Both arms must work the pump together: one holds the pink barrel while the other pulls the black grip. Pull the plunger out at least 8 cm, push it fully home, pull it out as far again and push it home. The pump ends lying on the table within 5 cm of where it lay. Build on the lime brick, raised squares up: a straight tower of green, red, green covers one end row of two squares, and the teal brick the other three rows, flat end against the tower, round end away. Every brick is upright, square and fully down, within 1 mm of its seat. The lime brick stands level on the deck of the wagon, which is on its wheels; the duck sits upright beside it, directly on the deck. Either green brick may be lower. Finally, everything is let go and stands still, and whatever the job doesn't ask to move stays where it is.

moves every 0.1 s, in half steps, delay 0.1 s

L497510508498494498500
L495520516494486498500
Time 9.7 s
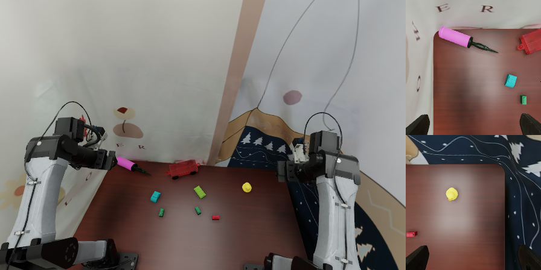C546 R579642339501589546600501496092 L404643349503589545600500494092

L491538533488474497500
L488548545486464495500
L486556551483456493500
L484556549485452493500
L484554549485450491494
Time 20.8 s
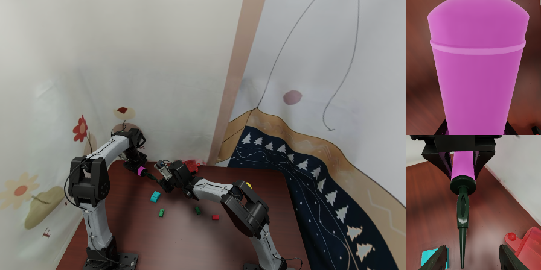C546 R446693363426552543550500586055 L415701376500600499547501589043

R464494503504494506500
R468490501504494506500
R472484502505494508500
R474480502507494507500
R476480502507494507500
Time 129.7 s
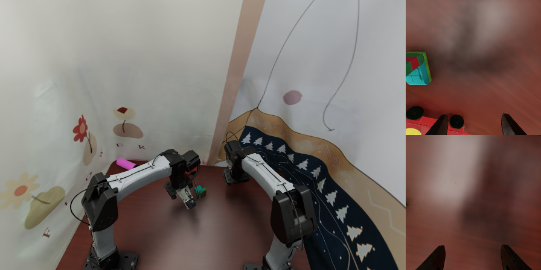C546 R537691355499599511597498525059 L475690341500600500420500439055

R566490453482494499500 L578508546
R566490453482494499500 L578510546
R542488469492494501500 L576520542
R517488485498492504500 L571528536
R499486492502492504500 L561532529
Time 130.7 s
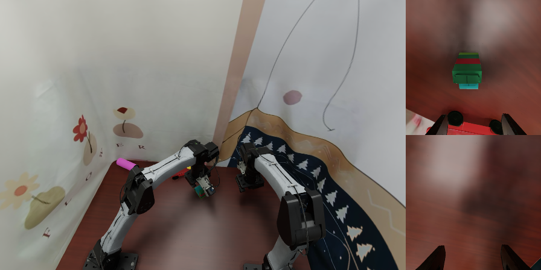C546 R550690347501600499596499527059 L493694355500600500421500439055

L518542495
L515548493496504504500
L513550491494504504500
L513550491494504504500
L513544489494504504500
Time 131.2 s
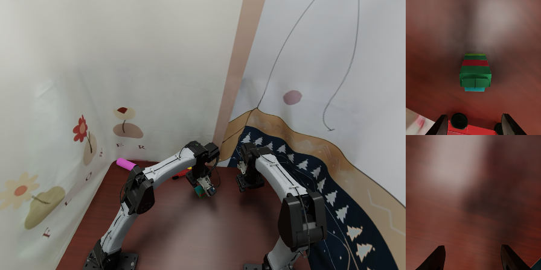C546 R549690347500600499596500527059 L494696356501600501421502439055

L511538489494504504500
L511534489494504504500
L511532489494504504500
L513532489496504504500
L513532489496504504500
L511526491
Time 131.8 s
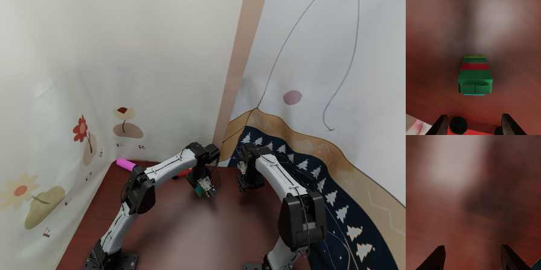C546 R550690347500600499596500527059 L495698356500600501420501440055

L505516494
L502506500
hold
hold
hold
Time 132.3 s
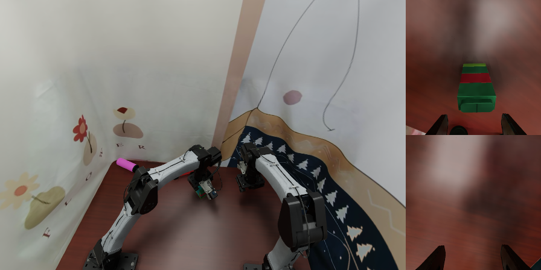C546 R550690347500600499596500527059 L496701355499600499419499441055

L500508500
L500518500
L500532498
L500538496500500498500
L498530496
L498522494
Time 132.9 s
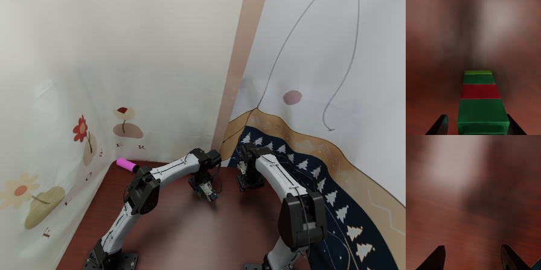C546 R550690347500600499596500527059 L496708355499600500419499441055

L502514498
L502514498
L502512496
L502508498
L502510496
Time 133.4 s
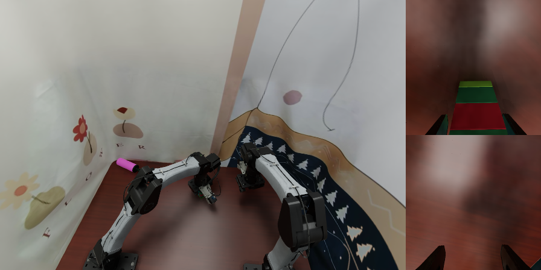C546 R550690347500600499596500527059 L496712355499600500419500441055

L502512496
L502512496
L502508498
L502506496
L502504496
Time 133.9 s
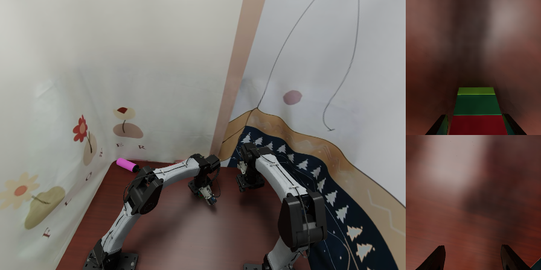C546 R550690347500600499596500527059 L496715355500600500419500441055

L502502496
hold
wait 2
L502500498498500498462
L502500500498500498462
L502500500498500498482
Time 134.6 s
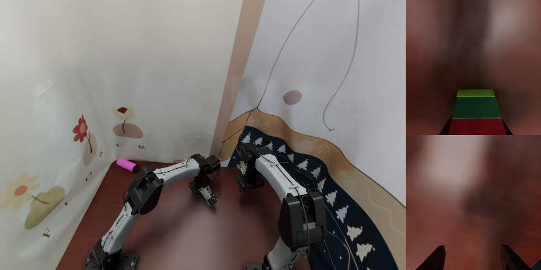C546 R550690347500600499596500527059 L496715355500600500419500441033

L500500500500500500488
L500500500500500500488
L500500500500500500488
L500484500
L500468500
L502436504
L509406509
L515386515505498492490
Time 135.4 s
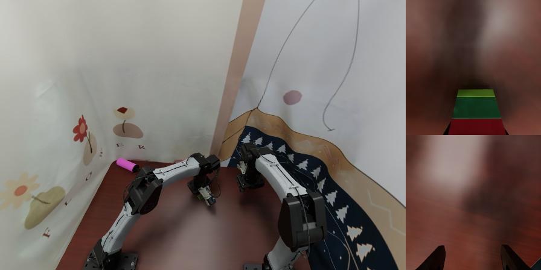C546 R550690347500600499596500527059 L494713353497600497419496441031

L515382515507498491490
L508388519511492489490
L500398524513488487490
L480428532509474489490
L469444541509462491490
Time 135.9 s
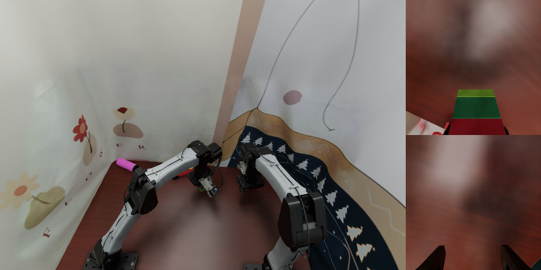C546 R550690347500600499596500527059 L496694354500600499420500440031

L456456552507450491490
L450456554507446493490
L452456552507444493490
L454456550507444493490
L454456550509444491490
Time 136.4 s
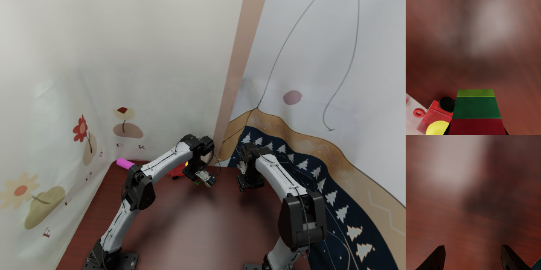C546 R550690347500600499596500527059 L490693361501600499438500421031

L454458552509444491490
L452460550507444493490
L452460550509444493490
L454460552509444493490
L454464550509444493490
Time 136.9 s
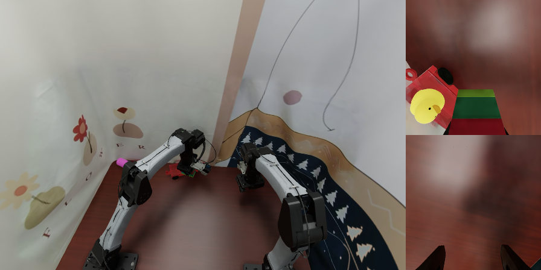C546 R550690347500600499596500527059 L480691370502600500471501404031

L454466552509444493490
L452472550507444493490
L452474552507444493490
L452480552507444493490
L454498548504446496490
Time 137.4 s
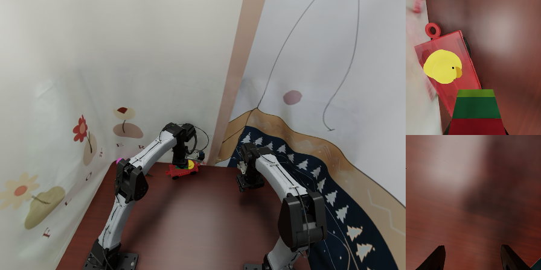C546 R550690347500600499596500527059 L472689379504600504503504400031

L459508543502452498490
L469510539502460500490
L478512532502474500490
L486508523502484500490
L489506519502490500490
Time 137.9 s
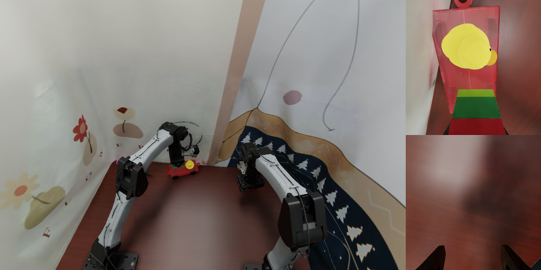C546 R550690347500600499596500527059 L466694383502600501526501403031

L489502519502492500490
L490500521504492500490
L489498519504492500490
L489498517504492502490
L489500517504494502490
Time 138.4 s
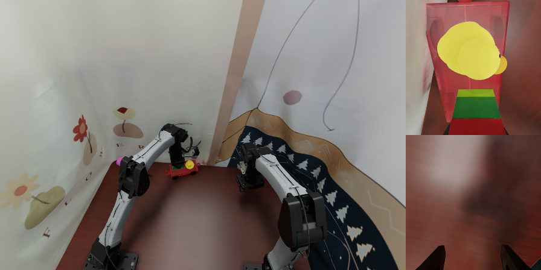C546 R550690347500600499596500527059 L466699383501600498529498404031

L489496519504494500490
L489490519506496500490
L489484519506496500490
L489482517506496500490
L489482517506496500490
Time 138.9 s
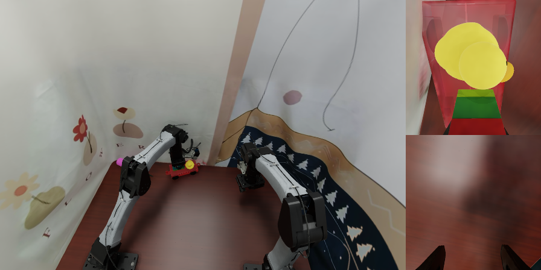C546 R550690347500600499596500527059 L466700384500600497529497404031

L487484515506496500490
L489486511504496500490
L491490507
L496492504
L498496502
